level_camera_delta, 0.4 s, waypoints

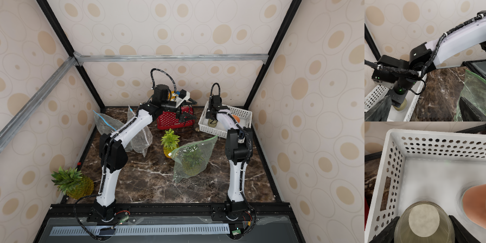R 224 774 687, 15 81 56, 96 1 -27, 66. L 63 556 536, 99 16 -5, -7 9 -99, 92. Camera 883, 0 77 64, 100 -1 0

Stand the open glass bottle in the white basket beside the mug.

R512521512506506497479 L501503501499500501501
